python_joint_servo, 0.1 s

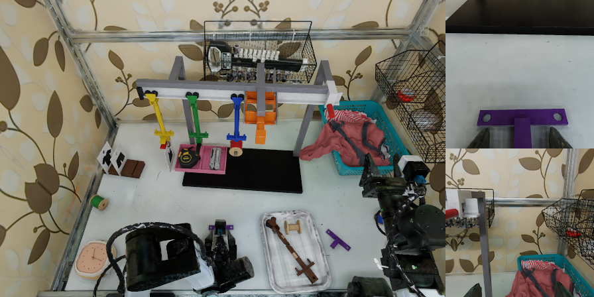R joints -4 24 30 5 0 0, 260 -325 364, 98 -7 18, -7 -100 0, 60. L joints -75 108 27 18 -62 -58, 213 75 14, 91 1 -42, -1 -100 -3, 50. Camera -115 49 881, 62 2 -78, 0 -100 -2
right.servo_j([-0.062, 0.427, 0.517, 0.096, 0.003, -0.008])
right.gripper.move(0.060)
left.servo_j([-1.314, 1.894, 0.477, 0.308, -1.090, -1.012])
left.gripper.move(0.050)

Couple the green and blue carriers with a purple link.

left.servo_j([-1.301, 1.889, 0.462, 0.365, -1.061, -0.990])
